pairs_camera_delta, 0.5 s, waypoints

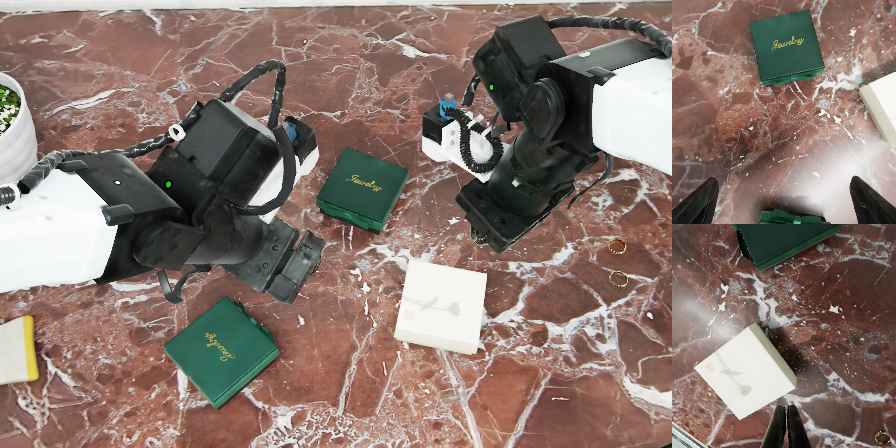R 151 9 739, -20 46 86, 75 -50 44, 5. L -63 14 731, 33 7 94, 80 50 -32, 94. Camera 727, 0 -55 -83

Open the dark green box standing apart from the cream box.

R: position x=-157 y=+46 z=+10 rotation rx=-26.2 ry=-24.2 rz=+16.2 grip=-5 | L: position x=-58 y=+79 z=-37 rotation rx=-1.9 ry=+4.8 rz=+7.9 grip=+1
